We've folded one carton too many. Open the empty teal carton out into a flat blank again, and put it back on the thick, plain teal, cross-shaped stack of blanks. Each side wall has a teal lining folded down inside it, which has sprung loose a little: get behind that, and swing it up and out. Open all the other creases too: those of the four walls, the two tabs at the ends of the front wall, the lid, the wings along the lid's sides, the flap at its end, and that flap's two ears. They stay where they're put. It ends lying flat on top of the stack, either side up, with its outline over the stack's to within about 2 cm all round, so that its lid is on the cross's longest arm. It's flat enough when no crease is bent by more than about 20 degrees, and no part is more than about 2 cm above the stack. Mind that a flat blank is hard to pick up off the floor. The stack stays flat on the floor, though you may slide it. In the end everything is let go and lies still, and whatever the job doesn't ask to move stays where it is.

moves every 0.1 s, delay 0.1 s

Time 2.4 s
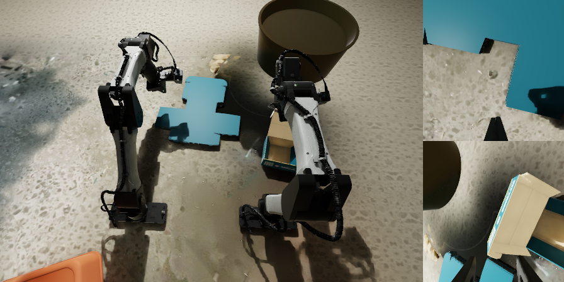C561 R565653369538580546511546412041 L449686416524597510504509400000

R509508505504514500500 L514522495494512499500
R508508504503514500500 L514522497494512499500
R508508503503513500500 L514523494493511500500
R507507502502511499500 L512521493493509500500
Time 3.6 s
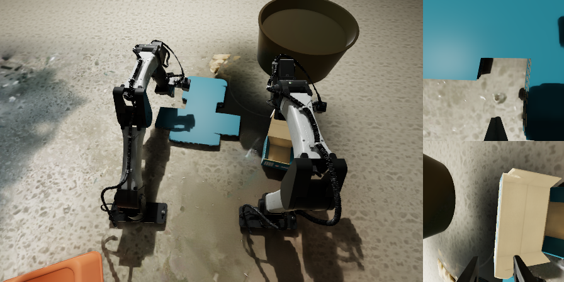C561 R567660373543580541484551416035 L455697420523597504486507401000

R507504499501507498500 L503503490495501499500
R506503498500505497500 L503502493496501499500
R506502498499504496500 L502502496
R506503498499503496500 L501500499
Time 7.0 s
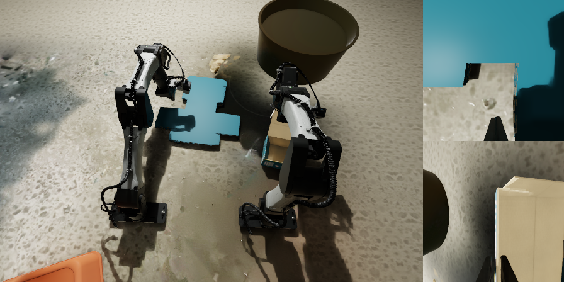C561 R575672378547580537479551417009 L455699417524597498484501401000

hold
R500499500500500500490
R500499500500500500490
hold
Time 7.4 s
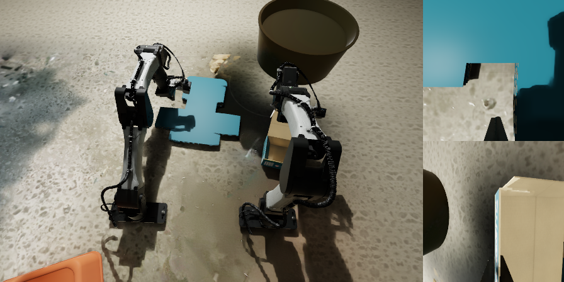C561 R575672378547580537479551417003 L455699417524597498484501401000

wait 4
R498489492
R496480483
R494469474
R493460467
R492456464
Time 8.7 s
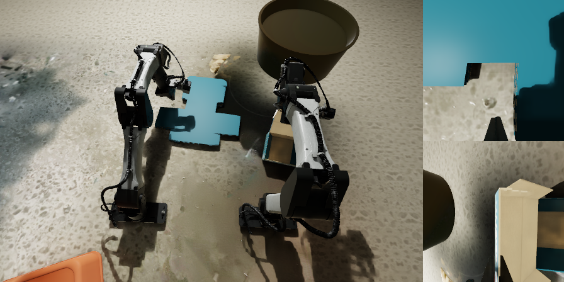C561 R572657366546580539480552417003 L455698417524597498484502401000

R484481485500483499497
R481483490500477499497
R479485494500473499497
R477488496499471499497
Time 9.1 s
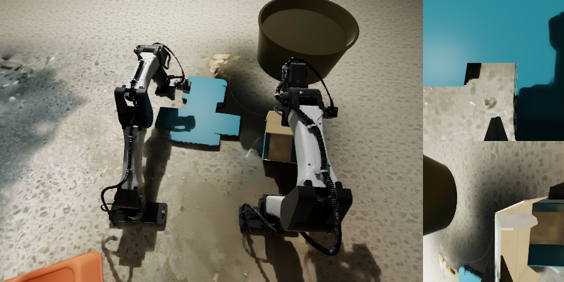C561 R568651362540579547494553415003 L455698417524597498484502401000

R476490497499470500497
R475490497499469500497
R475488497500468500497 L497511501498499501500
R475486497501469500497 L495521501496499501500
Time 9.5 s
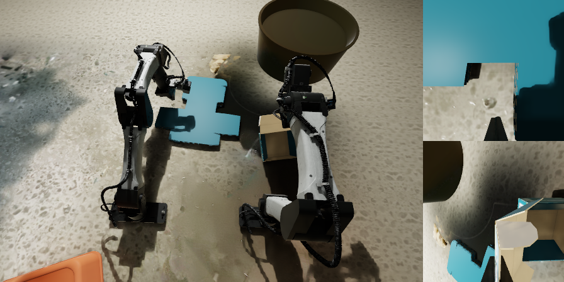C561 R562650362527580553515551415003 L455698417524597498484502401000

R475484497502469500497 L495529500495499502500
R475483498502470500497 L497535499493500502500
R480483498503476500497 L497537498493500502500
R481483498504478500497 L497535498493500502500
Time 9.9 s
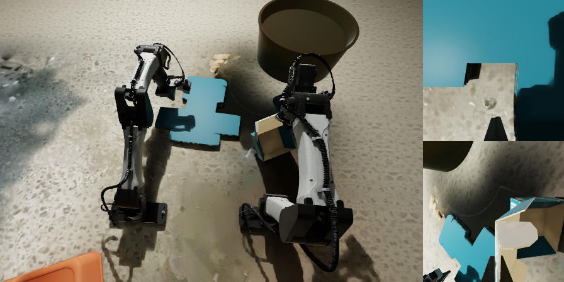C561 R556648362510581557540549423003 L455701417524597497484501401000

R481484498503479501497 L497528498494500502500
R482484498504480501497 L497524498495500502500
R486485499504485501497 L497524498495500502500
R487488499503486501497 L497523498495500502500
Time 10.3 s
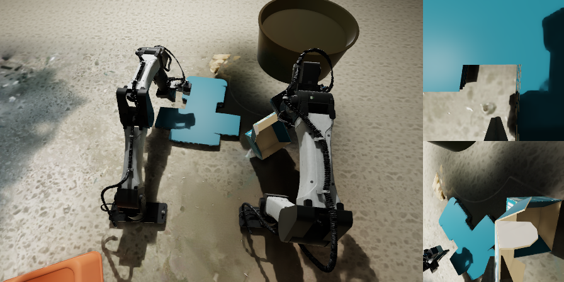C561 R552646362500581558552550431003 L455702417524597496484500401000

R487488499503486501497 L497523498495500502500
R487487500503485501497 L497521497495500502500
R486488501503485501497 L497515496496500502500
R488490501502487501497 L498506497
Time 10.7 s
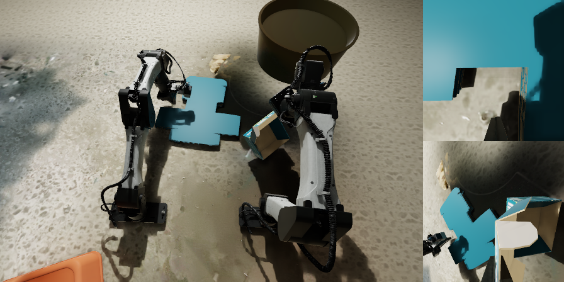C561 R550644361494581559560550437003 L455708417523597492484496401000

R490492501502491501497 L499499499
R493493501502494501497 L499498499
R495494501502496501497 L500499498
R495493501502497502497 L500502495
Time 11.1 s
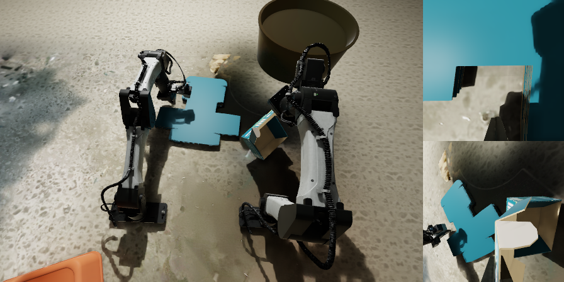C561 R549643361491581558563550441003 L455707418522597494484497401000

R496493501502498502497 L500502496
R497494501502498501497 L500502496
R498497501 L500502497
R499498500 L500502497
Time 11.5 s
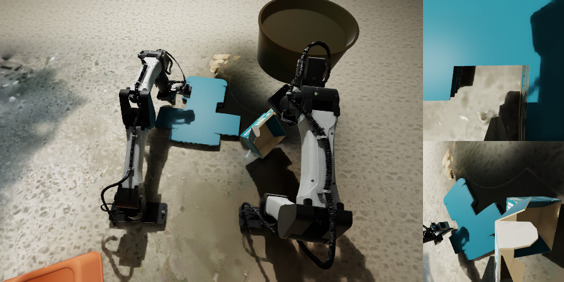C561 R548642361488580559564551443003 L455707417522597493484496401000

L500502498
L500502498
hold
hold
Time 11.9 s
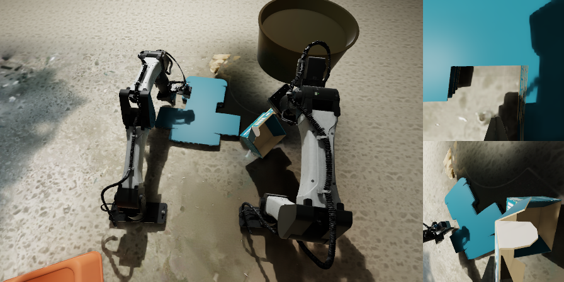C561 R548642361488580559564552443003 L455708417522597492484495401000

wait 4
L500499502
L500499502
L500498502
L500499502
L500499502
L500499502
L501499502
L501499502
L500499502
R500496500 L499499497
R500492500 L497499492499500500500
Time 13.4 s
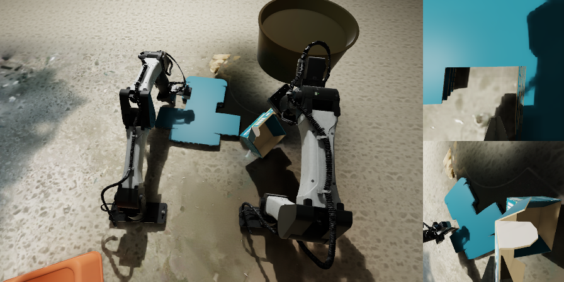C561 R548641361488580559564552443003 L455708416522597491484494401000

R500488501 L496498489498499500500
R500500500 L500500500500500500500
R500500500500500500497 L500500500
R500503499
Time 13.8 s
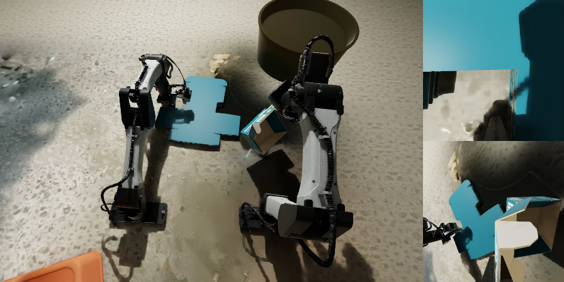C561 R548637362488579561564553444003 L454710414521597488484491402000

R500504499
R500504499
R500504499 L500502499
R500504499 L500502499
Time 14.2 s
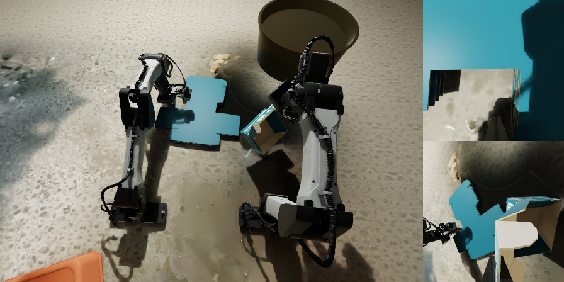C561 R548637362488579561564553444003 L454710415521597489484492401000

R500504499 L500502498
R500504499 L500501497
R500504499 L500500498
R500504499 L500500498
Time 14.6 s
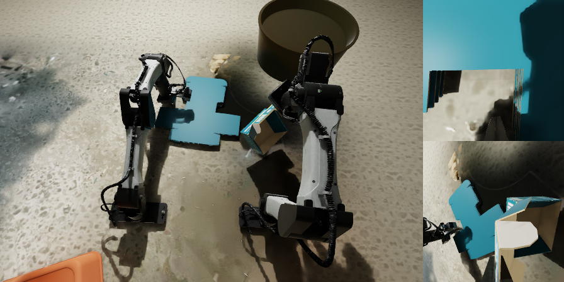C561 R548638362488579560564553444003 L454710415521597489484492402000

R500503499
hold
hold
hold
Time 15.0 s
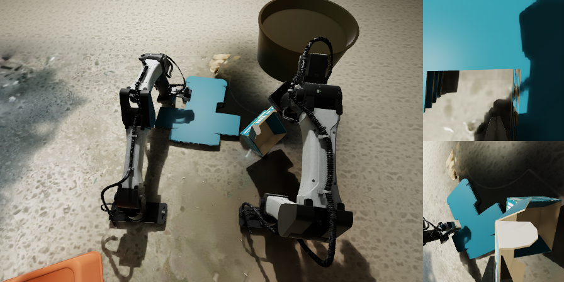C561 R548639361488579559564552444003 L454710414521597488484492402000

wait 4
L500493501502500500500
L500486503503500500500
L499486500
L497485498502499500500
L497486495
L497485494501499500500
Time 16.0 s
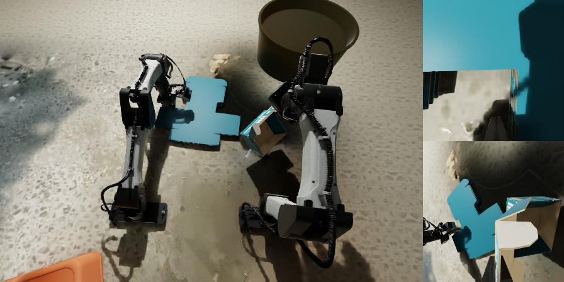C561 R548639361488579560564552444003 L454710413521597487485490402000

L496486494
L495486495503499500500
L495486491503498500500
L494487487501497500500
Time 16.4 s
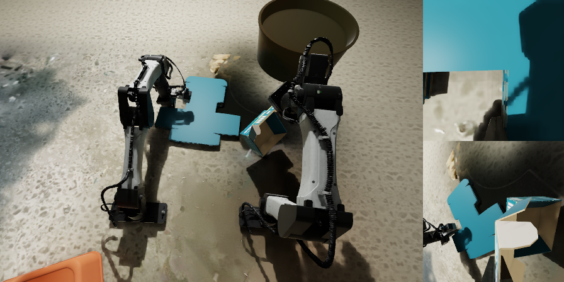C561 R548639361488579560564552444003 L454710412521597488484491402000

L493487483498495500500
L493487480497493500500
L493488476495491500500
L492489472494490500500
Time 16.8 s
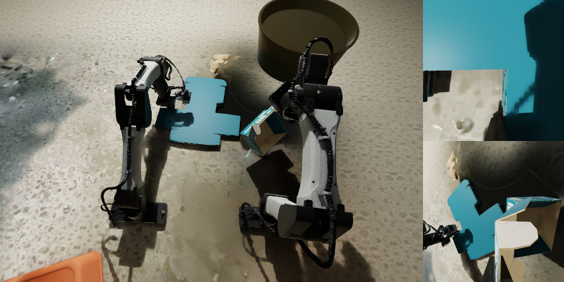C561 R548639361488579560564552444003 L454710411522597491486494401000

L492490469493489500500
L493491467492489500500
L493491462491487501500
L494492460490487501500
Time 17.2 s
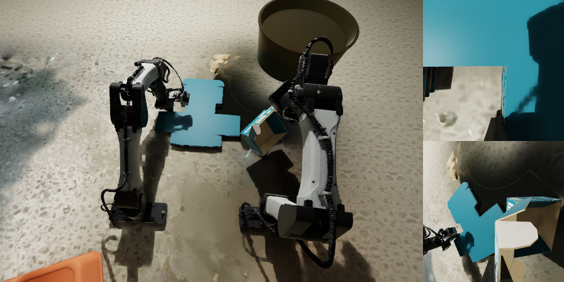C561 R548638361488579560564552444003 L452709406522597492495494400000

L495493453488485502500
L497493448488483502500
L499494441487480503500
L502494436486479503500
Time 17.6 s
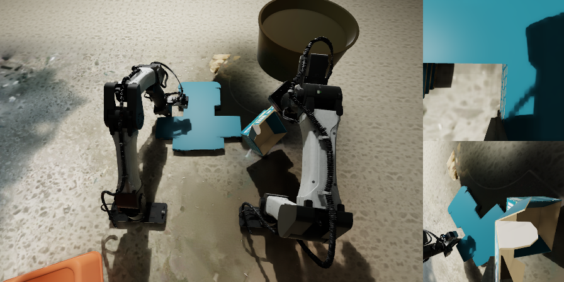C561 R548638361488579560564552444003 L451709395522597490508488401000

L503494442488480503500
L507494443490480503500
L511495441491479504500
L514496442492481504500
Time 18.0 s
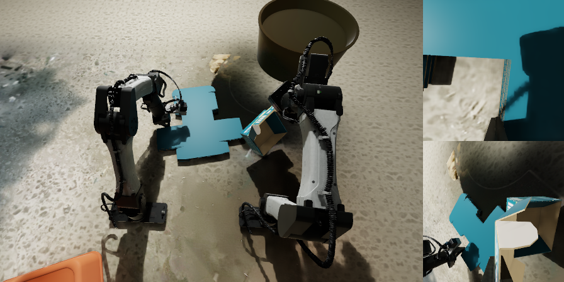C561 R548638361488579560564552444003 L451708382521597490527484405000

L517496443492480503500
L518495447494479503500
L518495451495480503500
L522495451495479502500
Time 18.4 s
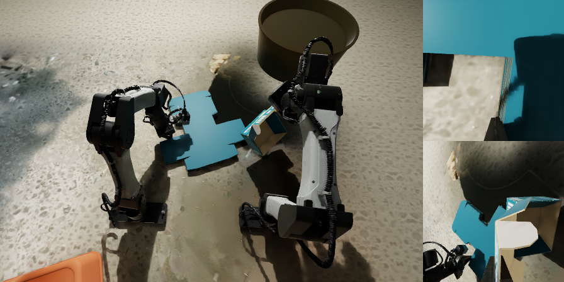C561 R548638361488579560564552444003 L456708367518598489543482412000

L524496452495479502500
L524495456496479501500
L527495457495478501500
L530496457495477500500
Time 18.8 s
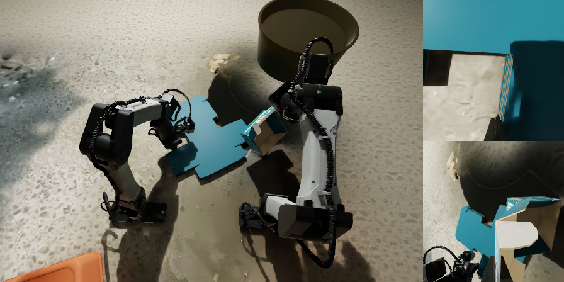C561 R548638361488579560564552444003 L461708357515598489556483419000

L531497459495478499500
L534497459495478498500
L537497461495477498500
L537497465496477497500
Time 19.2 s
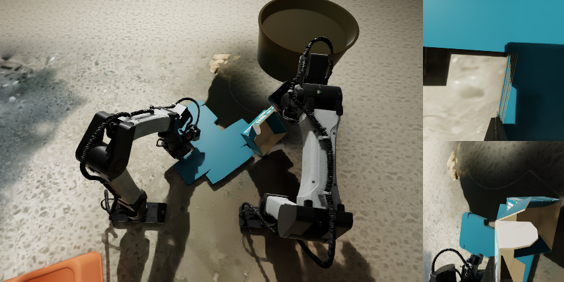C561 R548638361488579560564552444003 L468708346511599489570485430000

L540496467497476495500
L543497467498475493500
L544496470499476492500
L549496472499476490500
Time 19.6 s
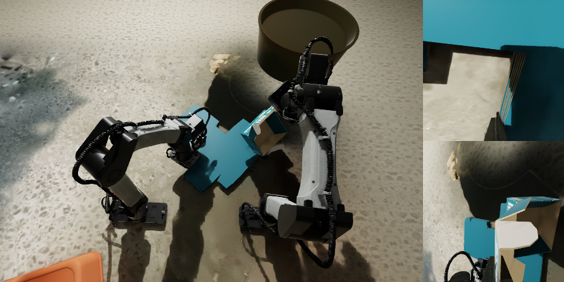C561 R548638361488579560564552444003 L478708335507599490583489446000

L552495476499475490500
L552494479500476489500
L544494487500482488500
L535494495500488487500
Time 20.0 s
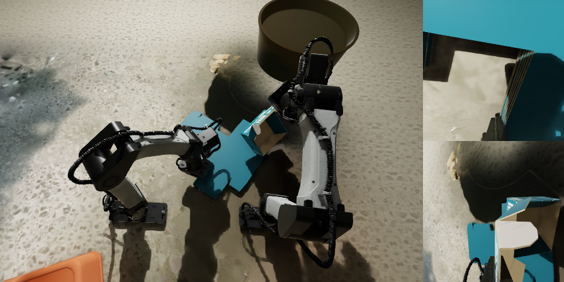C561 R548638361488579560564552444003 L486709327507600493592491462000

L520482504500492487500
L511469508500496487500
L504458510500497487500
L500450519502499487500
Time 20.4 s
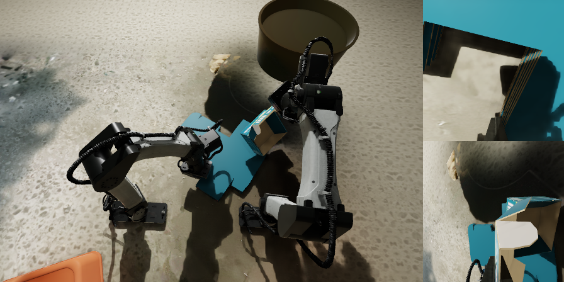C561 R548638361488579560564552444003 L486707327509599492594489468000

L495451526503501490500
L491457528502502493500
L490462530502503495500
L490464531502504496500
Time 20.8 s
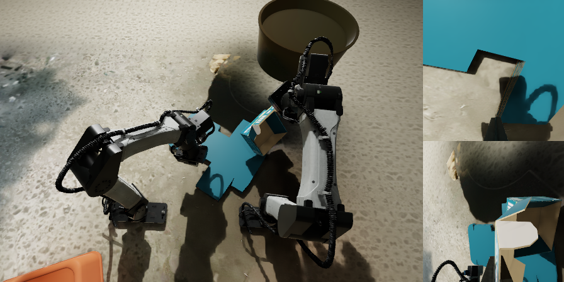C561 R548638361488579560564552444003 L483693337516598493595483472000

L491466533502505496500
R497499494500498500497 L491470533501505497500
R493499488500497500497 L491471533501505497500
R491499483500495500497 L491470532501505497500
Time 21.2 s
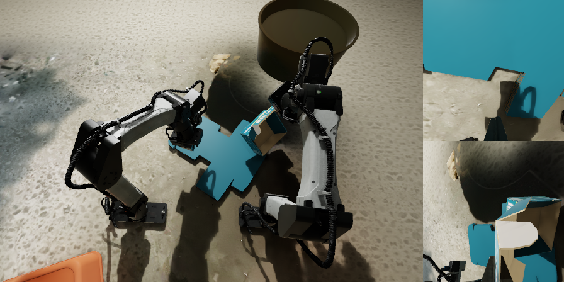C561 R548638361488579560565552444003 L479684349516598493594482472000

R488500478499494500497 L492469533502505496500
R487501476498494501497 L493469534503506495500
R485504474496493501497 L493470534504506494500
R484505473495493501497 L495471535507508492500
